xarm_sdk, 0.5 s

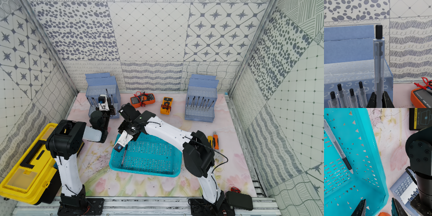R 301 127 157, 17 54 -82, 34 75 57, 32. L 534 252 163, 100 0 8, 1 -100 -5, 9. Camera -115 -67 888, 63 0 -78, 0 -100 1
right.set_servo_cartesian([300.8, 126.7, 157.3, 145.4, -2.9, 158.0])
right.set_gripper_position(298)
left.set_servo_cartesian([533.8, 252.2, 162.6, -30.5, -84.5, -149.3])
left.set_gripper_position(81)

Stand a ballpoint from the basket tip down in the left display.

right.set_servo_cartesian([290.4, 125.0, 122.9, 155.0, -1.2, 164.7])
right.set_gripper_position(305)
left.set_servo_cartesian([533.8, 252.3, 163.5, -31.7, -84.1, -148.2])
left.set_gripper_position(0)
